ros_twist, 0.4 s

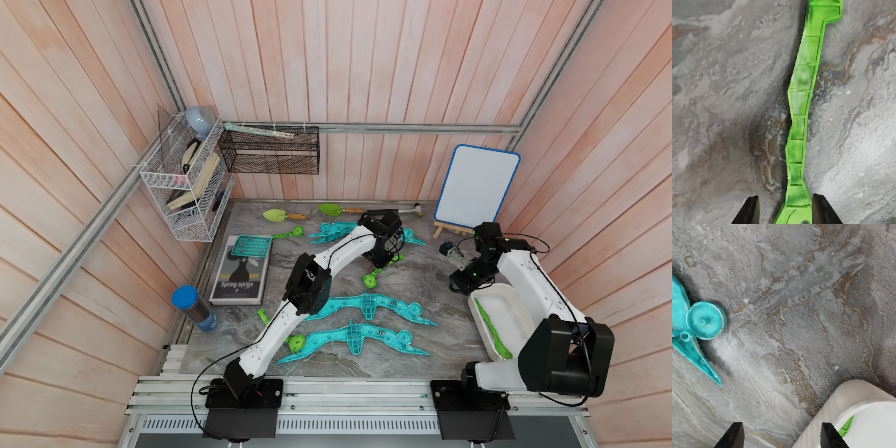R 269 -307 144, 16 11 -98, 57 -82 0, 40. L 400 -89 61, 19 -19 -96, -73 -68 0, 29. Camera -128 67 886, 65 -1 -76, 0 -100 1

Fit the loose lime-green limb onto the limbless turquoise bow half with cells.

right_twist: {linear: {x: 0.000, y: 0.000, z: 0.000}, angular: {x: 0.00, y: 0.00, z: 0.00}}
right_gripper: {position: 0.040}
left_twist: {linear: {x: 0.005, y: -0.008, z: -0.048}, angular: {x: -0.02, y: -0.01, z: -0.06}}
left_gripper: {position: 0.030}
